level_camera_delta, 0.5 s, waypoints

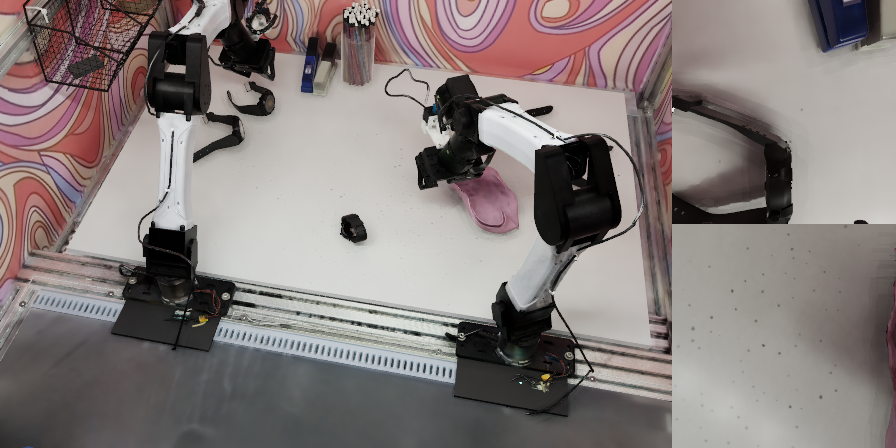R 192 942 907, -19 93 31, 94 8 34, 63. L -169 945 1234, 29 91 29, 91 -16 -39, 56. Camera 1053, 0 76 65, 100 0 0

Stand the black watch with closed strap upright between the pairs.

R417491467507497495501 L500502500500500500501
